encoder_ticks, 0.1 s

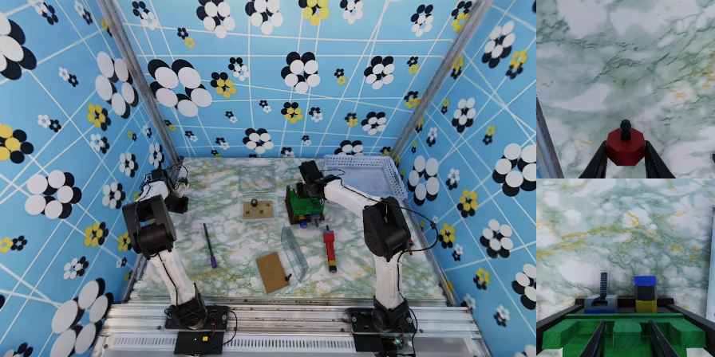R joints 28 120 92 -30 9 15, 475 -86 88, 54 9 -84, 16 -99 0, 39. L joints 23 116 83 -44 9 32, 404 452 43, 26 -4 -96, -18 -98 0, 29. Camera -124 65 896, 64 1 -77, 1 -100 0
2363,3408,3091,1701,2154,2224,39,2307,3371,2993,1547,2152,2415,29

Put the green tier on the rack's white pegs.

2364,3393,3110,1665,2154,2226,39,2307,3371,2993,1547,2152,2415,0
